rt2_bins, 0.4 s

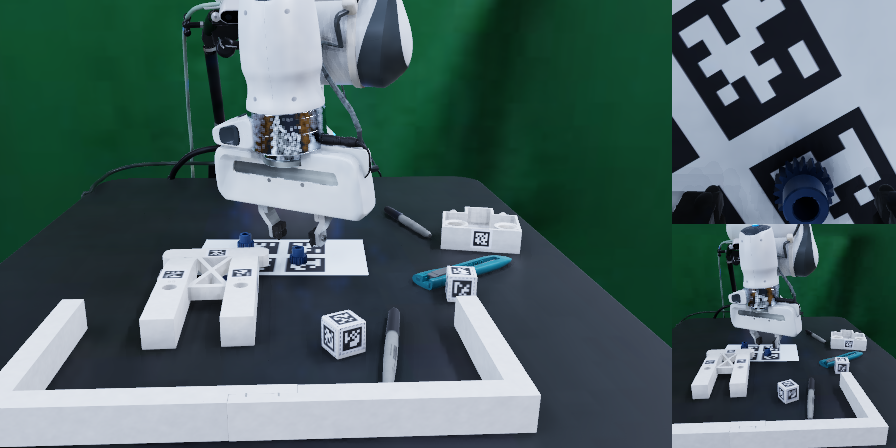R 325 -2 39, -12 8 -99, 57 82 0, 43. Camera 1059 -27 279, -95 9 -30, 10 100 1

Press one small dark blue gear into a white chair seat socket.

0 128 128 128 128 127 128 151
